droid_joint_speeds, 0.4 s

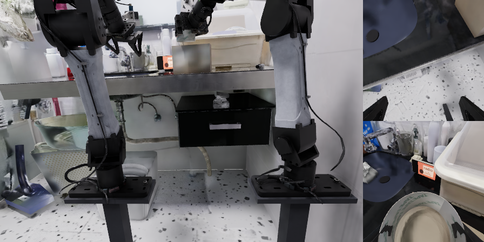R joints 34 99 117 -39 7 2, 426 36 894, 83 43 -35, 46 -89 1, 78. L joints 9 77 108 -83 11 28, 290 242 828, 62 -9 -78, -33 -93 -16, 94. Camera -406 6 760, 96 8 -27, 7 -100 -6

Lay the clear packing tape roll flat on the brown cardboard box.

[0.01, -0.04, -0.17, 0.13, -0.02, 0.00, 0.28, 0.00, 0.00, 0.00, 0.00, 0.00, 0.00, 0.00]
